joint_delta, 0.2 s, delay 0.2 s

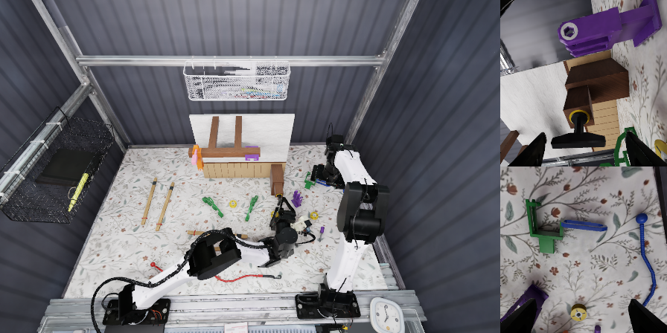R joints -8 113 94 -59 3 13, 421 -375 107, 20 -8 -98, -36 -93 1, 85. L joints -70 154 98 54 -69 103, 344 -186 74, 100 -2 -1, 0 24 -97, 72. Camera -131 -53 891, 64 -2 -77, -2 -100 0

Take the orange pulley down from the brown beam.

R500500500500500500499 L455388376451487409469
